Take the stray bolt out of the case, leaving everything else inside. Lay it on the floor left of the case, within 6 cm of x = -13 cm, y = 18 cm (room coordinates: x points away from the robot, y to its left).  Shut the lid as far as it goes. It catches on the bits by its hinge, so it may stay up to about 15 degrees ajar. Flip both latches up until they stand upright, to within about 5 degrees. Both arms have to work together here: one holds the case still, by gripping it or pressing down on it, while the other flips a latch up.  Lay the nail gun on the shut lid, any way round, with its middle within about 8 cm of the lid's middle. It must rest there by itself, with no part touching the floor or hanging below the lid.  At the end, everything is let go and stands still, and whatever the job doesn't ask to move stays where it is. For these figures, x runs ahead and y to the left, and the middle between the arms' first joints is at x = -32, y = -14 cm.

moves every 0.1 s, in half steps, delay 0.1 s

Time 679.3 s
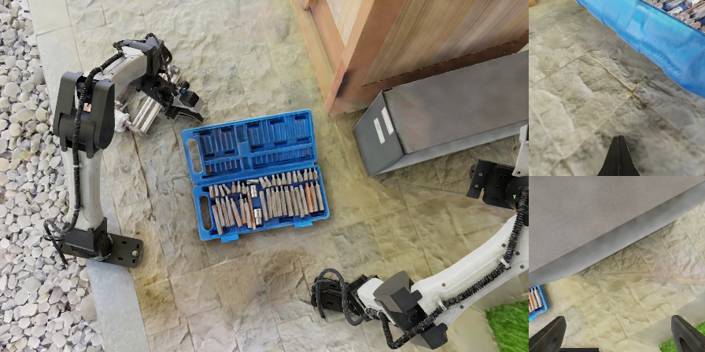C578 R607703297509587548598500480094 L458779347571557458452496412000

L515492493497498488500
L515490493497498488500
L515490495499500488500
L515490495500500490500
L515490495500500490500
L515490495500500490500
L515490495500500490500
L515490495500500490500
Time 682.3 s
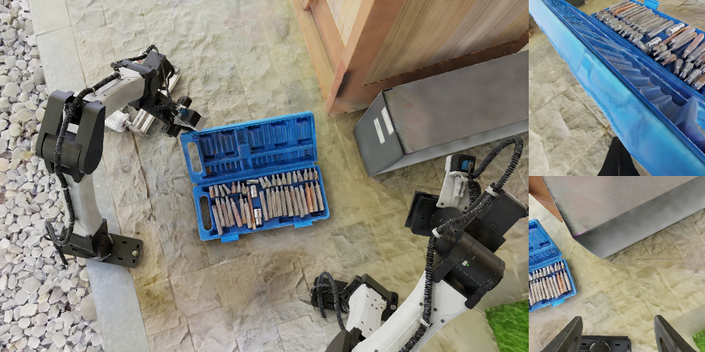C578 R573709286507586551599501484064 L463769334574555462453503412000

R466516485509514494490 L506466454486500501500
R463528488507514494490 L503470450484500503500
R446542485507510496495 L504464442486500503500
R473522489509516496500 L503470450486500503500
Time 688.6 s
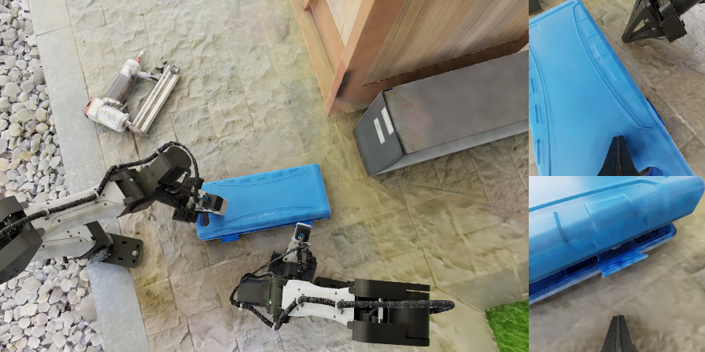C578 R519777270516576563597500475000 L473765286574562474470495405000

L491540523507488515500
L491540523507488515500
L491540523507488515500
L491540523507488515500
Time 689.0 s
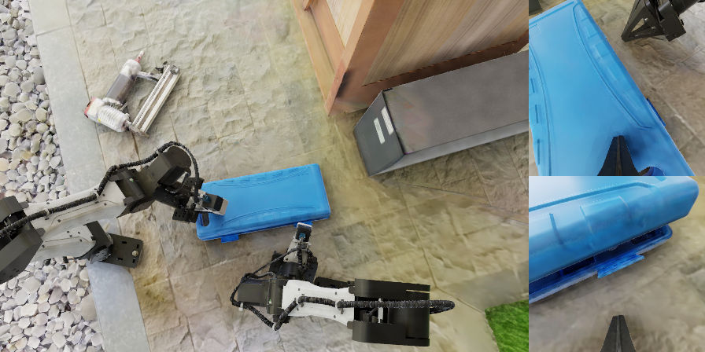C578 R520777270517575564597498476000 L473765286574562474470495405000

R505500511 L491540523507488515500
R513500524 L491540523507488515500
R515498532 L491540523507488515500
R510496537 L491540523507488515500
R494492536501494506500 L491540523507488515500
R485490534501492506500 L491540523507488515500
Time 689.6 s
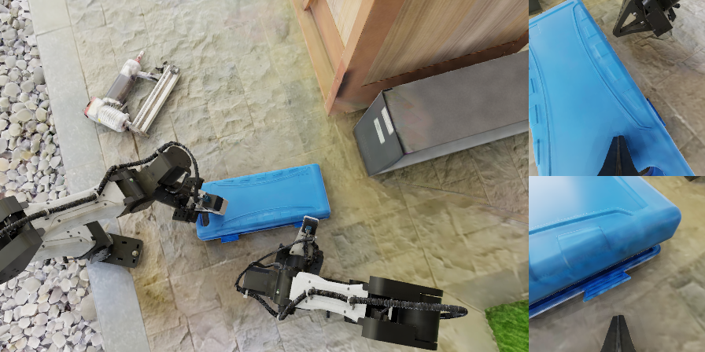C578 R524776274520575563596497473000 L473765286574562474470495405000

R483492526503492505500 L491540523507488515500
R481494525503494505500 L491540523507488515500
R478494523501494506500 L491540523507488515500
R479492525502496508500 L491540523507488515500
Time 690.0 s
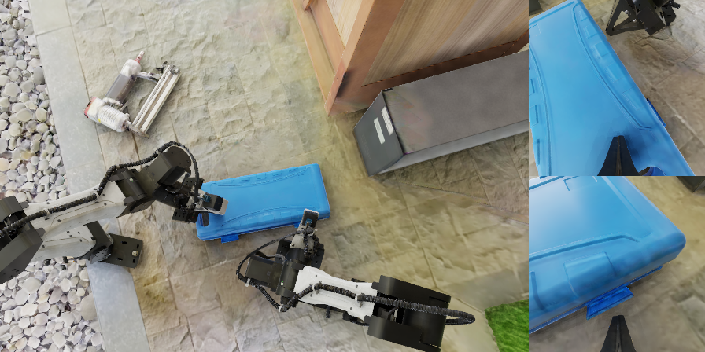C578 R524775278520575563597495474000 L473765286574562474470495405000

R476492520502496510500 L491540523507488515500
R472490521505496511500 L491540523507488515500
R468488523505496513500 L491540523507488515500
R468486530505498513500 L491540523507488515500
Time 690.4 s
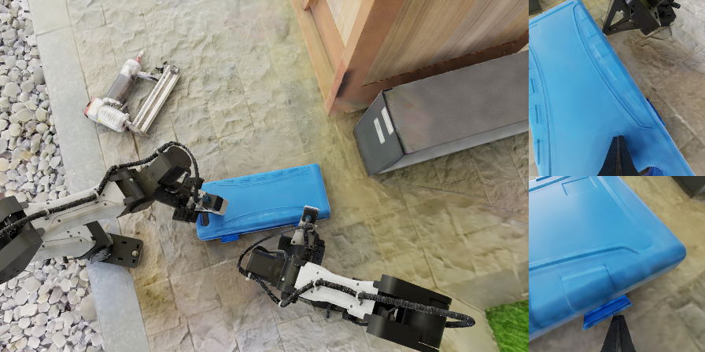C578 R525775279522575562597493475000 L473765286574562474470495405000

R467486526505498515500 L491540523507488515500
R466486522505498515500 L491540523507488515500
R467488515505496515500 L491540523507488515500
R467488515505498515500 L491540523507488515500
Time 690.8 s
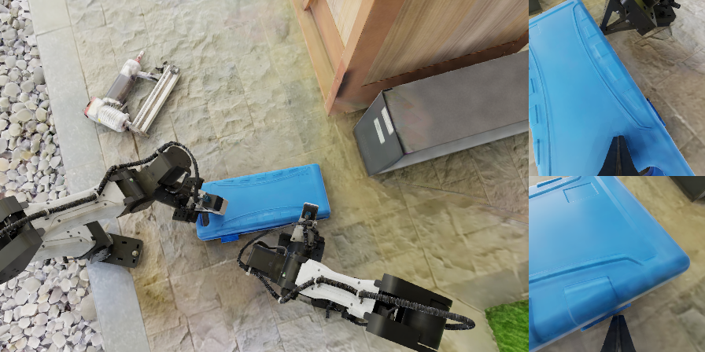C578 R525775281522575562597492475000 L473765286574562474470495405000

R468488515505498515500 L491540523507488515500
R468488515505498515500 L491540523507488515500
R468488515505498515500 L491540523507488515500
R468488515506500517500 L491540523507488515500
R468488515506500517500 L491540523507488515500
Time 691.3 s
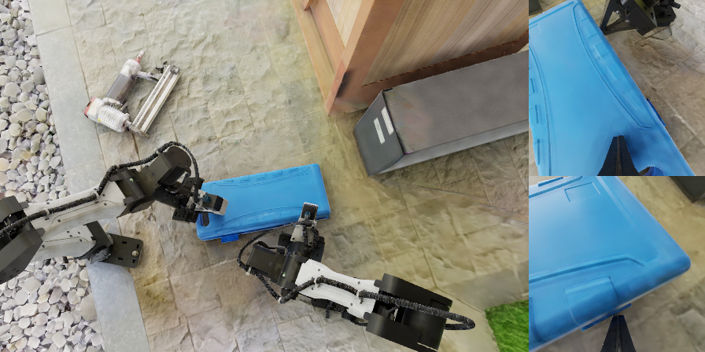C578 R525775281522575562597492476000 L473765286574562474470495405000

R468488515506500517500 L491540523507488515500
R468488515506500517500 L491540523507488515500
R468488515506500517500 L491540523507488515500
R468488515506500517500 L491540523507488515500
R468488515506500517500 L491540523507488515500
R470488515505500513500 L491540524507488515500
R470490515507500513500 L491540523507488515500
R470490515507500513500 L491540523507488515500
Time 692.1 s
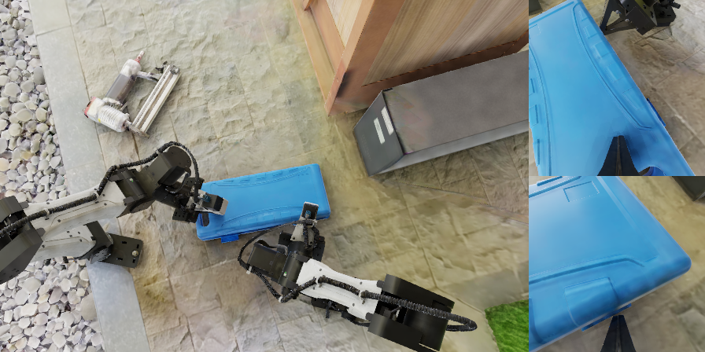C578 R525775281521576561597492476000 L473765286574562474470495405000

R472490514507498513500 L491540523507488515500
R471480508507498513500 L491540523507488515500
R472470502507500513500 L491540523507488515500
R462472478507500513500 L491540523507488515500
R459480454508500510500 L491540523507488515500
R452496439510496506500 L491540523507488515500
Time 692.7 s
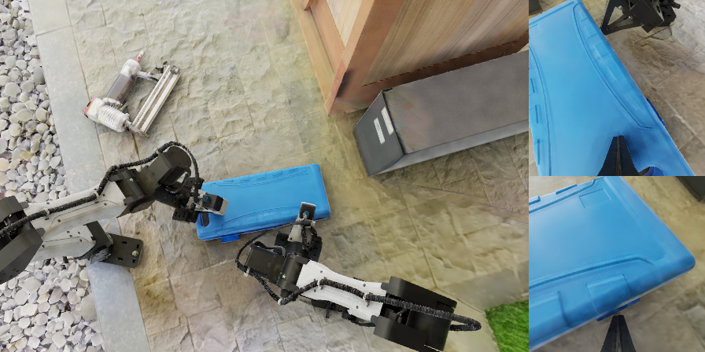C578 R517771279512576564598502479000 L473765286574562474470495405000

R469516431507494494500 L491540523507488515500
R489520449506498489500 L491540523507488515500
R476516464510492492500 L491540523507488515500
R461514474514484491500 L491540523507488515500
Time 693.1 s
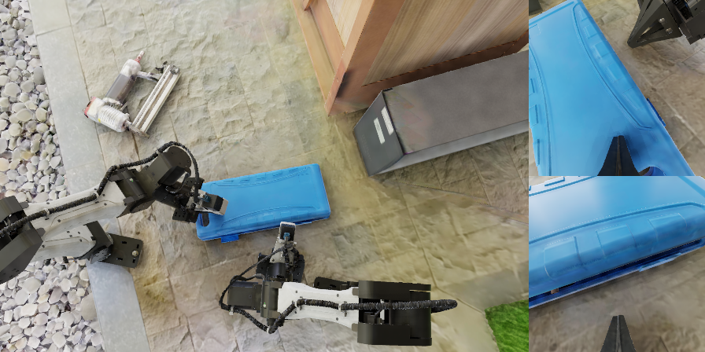C578 R510773270507574567599503486000 L473765286574562474470495405000

R463514479516482490500 L491540523507488515500
R449516481517476494500 L491540523507488515500
R441516482518474496500 L491540523507488515500
R441514482516474497500 L491540523507488515500
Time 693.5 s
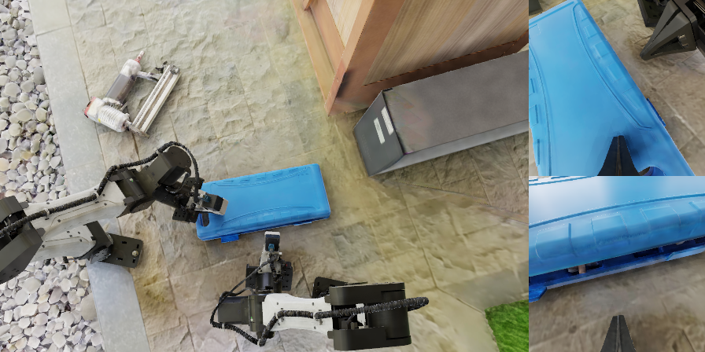C578 R502774267501569572600502497000 L473765286574562474470495405000

R444514486513478495500 L491540523507488515500
R453514490509484494500 L491540523507488515500
R457514491508488492500 L491540523507488515500
R467516491506490490500 L491540523507488515500
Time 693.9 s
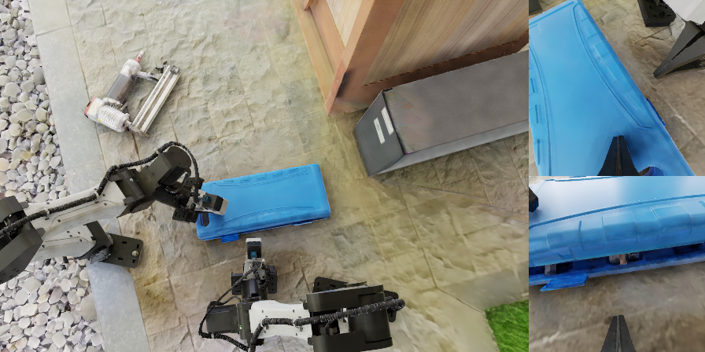C578 R492775265493566575600504506000 L473765286574562474470495405000

R476516491506492489500 L491540523507488515500
R490516494504494489500 L491540523507488515500
R495516495504494489500 L491540523507488515500
R497516495504494489500 L491540523507488515500
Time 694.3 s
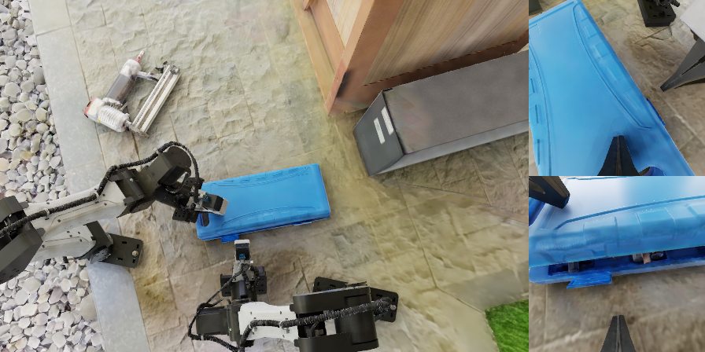C578 R486775265492565576600504508000 L473765286574562474470495405000

R492516493504496489500 L491540523507488515500
R490516494504496489500 L491540523507488515500
R493516495504496489500 L491540523507488515500
R501516496504496489500 L491540523507488515500
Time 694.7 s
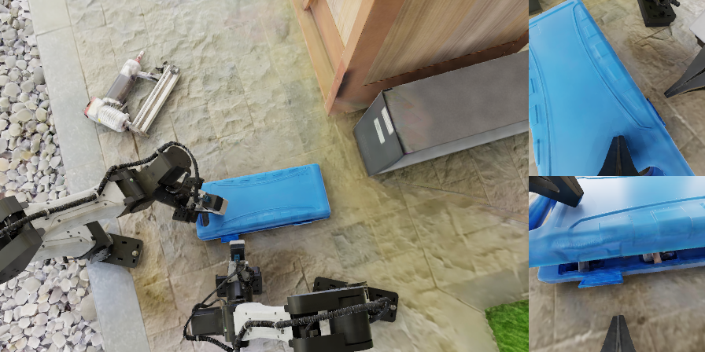C578 R483776264491564576600504508000 L473765286574562474470495405000

R507516496503496487500 L491540523507488515500
R509516496501496487500 L491540523507488515500
R509516496501496487500 L491540523507488515500
R511518495502496489500 L491540523507488515500
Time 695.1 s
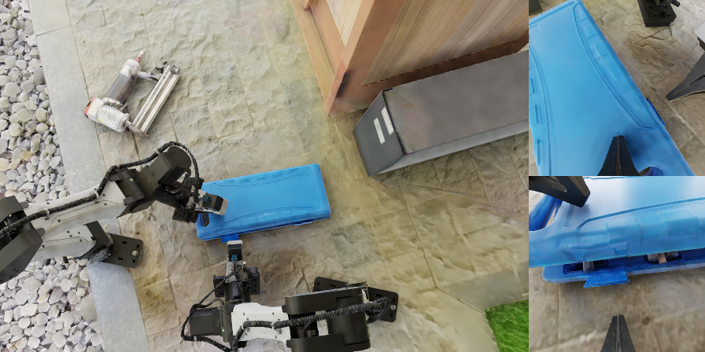C578 R482776264491564576600504509000 L473765286574562474470495405000

R511518495502498489500 L491540523507488515500
R511518495502498489500 L491540523507488515500
R512518497502498489500 L491540523507488515500
R512518497502498489500 L491540523507488515500
R511518495502498489500 L491540523507488515500
R512518497502498489500 L491540523507488515500
R512518497502498489500 L491540523507488515500
R512518497502498489500 L491540523507488515500
R511518495502498489500 L491540523507488515500
R512518497502498489500 L491540523507488515500
R511514495502498489500 L491540523507488515500
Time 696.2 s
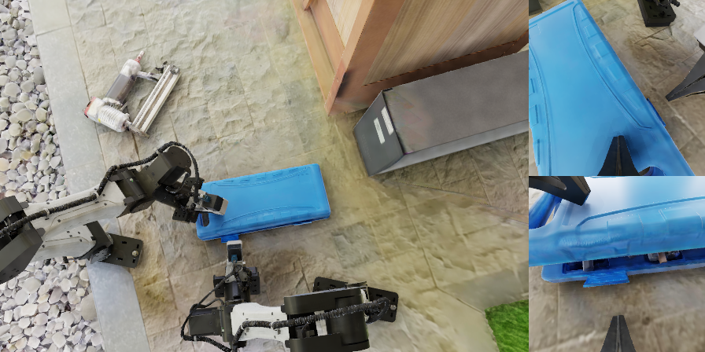C578 R482776264491564576600503509000 L473765286574562474470495405000

R509510496502498491500 L491540523507488515500
R509510496502498491500 L491540523507488515500
R509510496502498491500 L491540523507488515500
R509510496502498491500 L491540523507488515500
R509510496502498491500 L491540523507488515500
R509508496503498493500 L491540523507488515500
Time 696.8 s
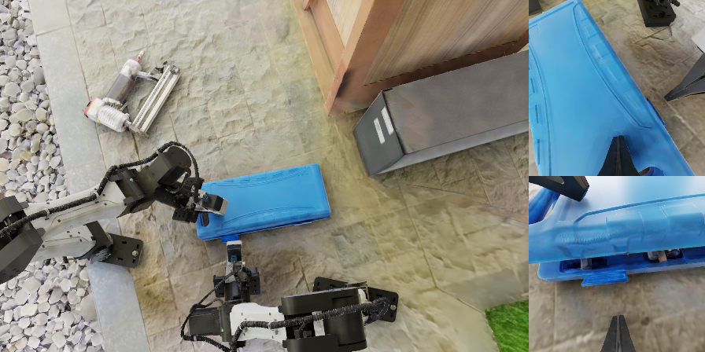C578 R483777264492564576600502509000 L473765286574562474470495405000

R508502498 L491540523507488515500
R508500500 L491540523507488515500
R508500500 L491540523507488515500
R508500500 L491540523507488515500
R500500510 L491540523507488515500
R492502518 L491540523507488515500
R485498526 L491540523507488515500
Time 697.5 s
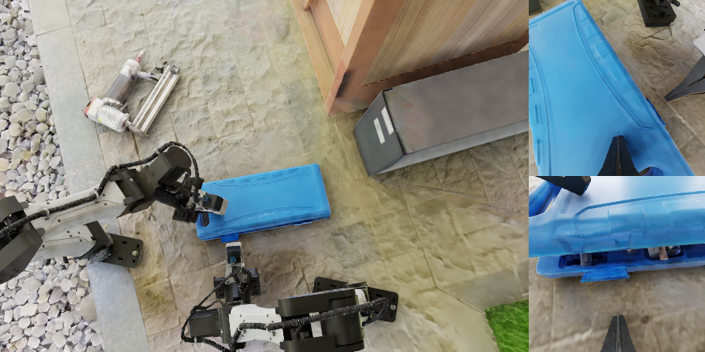C578 R482778264492564577599500510000 L473765286574562474470495405000

R483494532 L491540523507488515500
R485490536 L491540523507488515500
R489488533 L491540523507488515500
R489488525 L491540523507488515500
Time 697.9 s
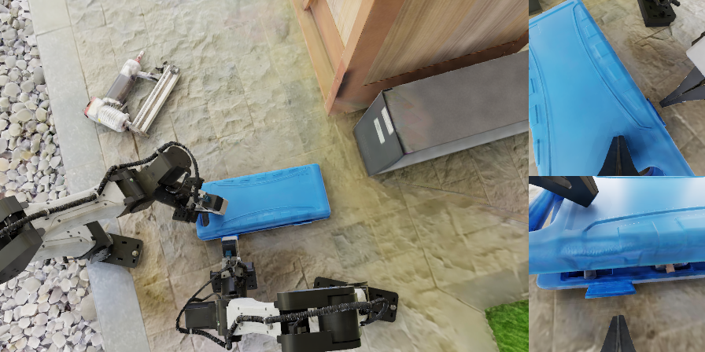C578 R481777268494564577599498510000 L473765286574562474470495405000

R488486521 L491540523507488515500
R488482521 L491540523507488515500
R487480523499500506500 L491540523507488515500
R487478523498500509500 L491540523507488515500
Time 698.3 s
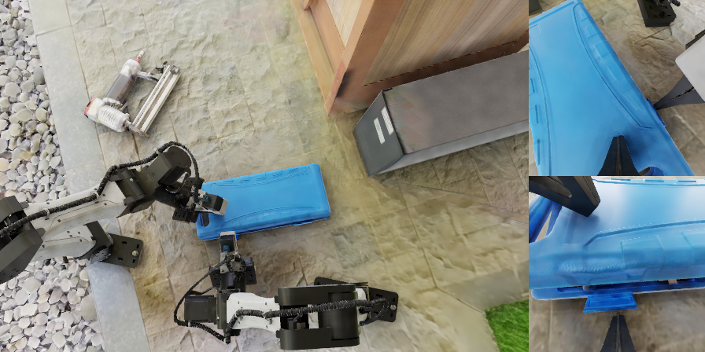C578 R481777270495564577599495511000 L473765286574562474470495405000

R485476524498500509500 L491540523507488515500
R484476520498500511500 L491540523507488515500
R485478516498500511500 L491540523507488515500
R486478511499500513500 L491540523507488515500
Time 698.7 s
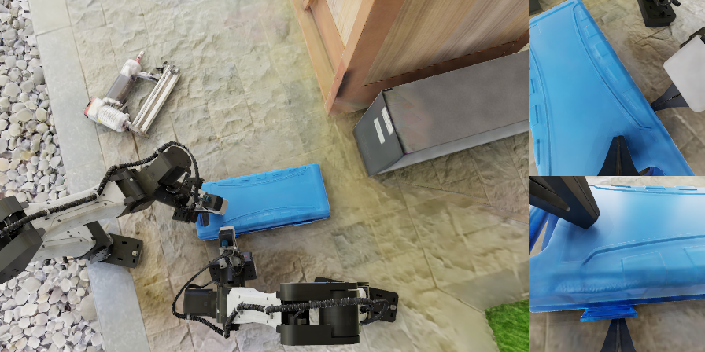C578 R481777273496564577599493511000 L473765286574562474470495405000

R485480507499502513500 L491540523507488515500
R487480507499502513500 L491540523507488515500
R487480507499502513500 L491540523507488515500
R487480507499502513500 L491540523507488515500
R489480506499502513500 L491540523507488515500
R489480506499502513500 L491540523507488515500
R489480506499502513500 L491540523507488515500
R487480507499502513500 L491540523507488515500
R489480506499502513500 L491540523507488515500
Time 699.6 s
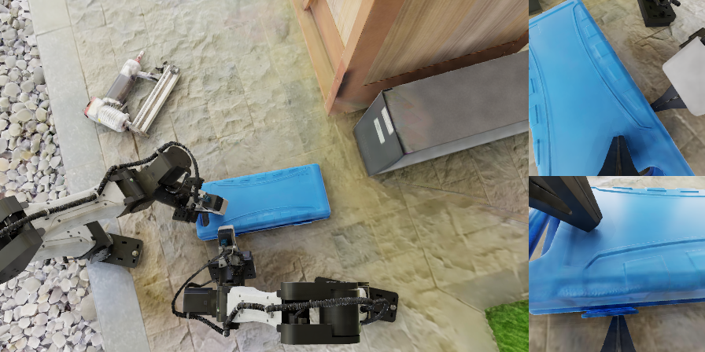C578 R480776273495564577599494512000 L473765286574562474470495405000

R489482506498502511500 L491540523507488515500
R491486506498502509500 L491540523507488515500
R491488506500502508500 L491540523507488515500
R491488506500502508500 L491540523507488515500
R491488506498502509500 L491540523507488515500
R491488506500502508500 L491540523507488515500
R491488506500502508500 L491540523507488515500
R491488506498502509500 L491540523507488515500
R491488506498502509500 L491540523507488515500
R491488506500502508500 L491540523507488515500
R491488506500502508500 L491540523507488515500
R491488506498502509500 L491540523507488515500
R491488506500502508500 L491540523507488515500
R491488506500502508500 L491540523507488515500
R490484512498502509500 L491540523507488515500
R490480519498502509500 L491540523507488515500
R489480517500502508500 L491540523507488515500
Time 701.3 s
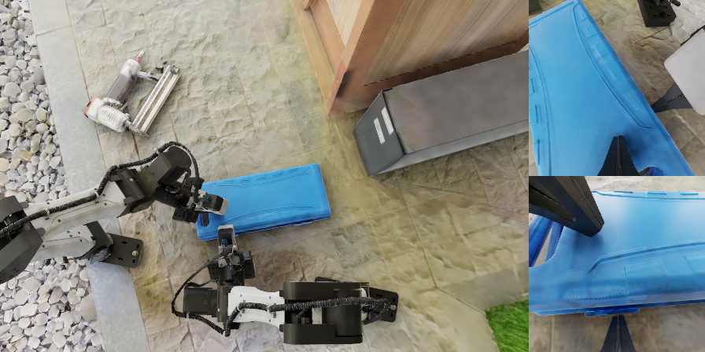C578 R480776273494564576599495512000 L473765286574562474470495405000

R489480517500502510500 L491540523507488515500
R489480517502504510500 L491540523507488515500
R489480517502504510500 L491540523507488515500
R489480517503504512500 L491540523507488515500
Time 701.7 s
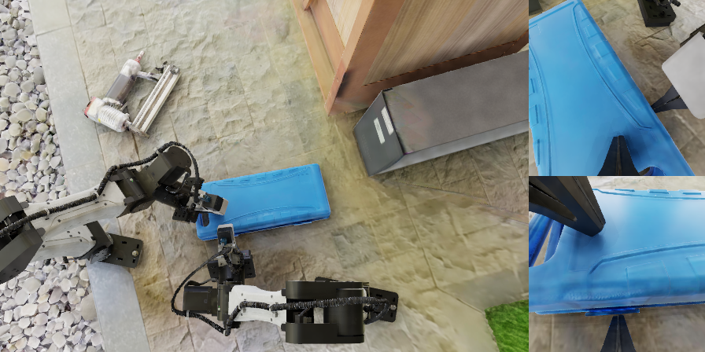C578 R480776273494565575599494513000 L473765286574562474470495405000

R489480517503504512500 L491540523507488515500
R489480517503504512500 L491540523507488515500
R491480516503504512500 L491540523507488515500
R492476510503504512500 L491540523507488515500
R494472501502504510500 L491540523507488515500
R499466486503504512500 L491540523507488515500
R504460472505504511500 L491540523507488515500
R523456456502502510500 L491522523507488515500
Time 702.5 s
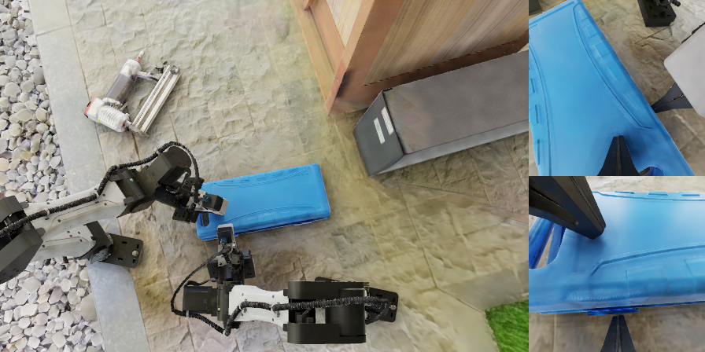C578 R479773272493565576599497512000 L473765286574562474470495405000

R544456441 L491506523507488515500
R549464452500502502500 L491500523507488515500
R573468468498498498500 L487476534507482515514
R591474478497494495500 L482452541503478516507
